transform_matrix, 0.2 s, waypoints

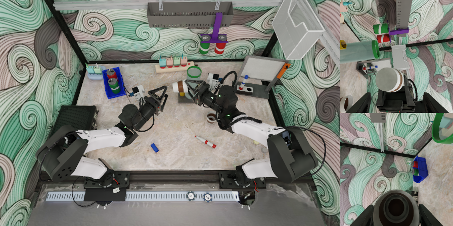R 346 -64 252, 65 76 -2, 13 -14 -98, 59. L 307 37 256, 75 -65 13, -17 0 99, 69. Camera -157 2 876, 51 2 -86, 0 -100 -2
right matrix: 0.747 0.127 0.653 0.346 -0.639 -0.138 0.757 -0.064 0.186 -0.982 -0.022 0.252; gripper: 0.059
left matrix: 0.638 -0.167 0.751 0.307 0.762 -0.001 -0.648 0.037 0.109 0.986 0.127 0.256; gripper: 0.069

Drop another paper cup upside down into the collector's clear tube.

right matrix: 0.704 0.124 0.699 0.351 -0.701 -0.033 0.712 -0.063 0.111 -0.992 0.064 0.268; gripper: 0.056
left matrix: 0.639 -0.169 0.750 0.307 0.761 0.001 -0.648 0.037 0.109 0.986 0.129 0.256; gripper: 0.070
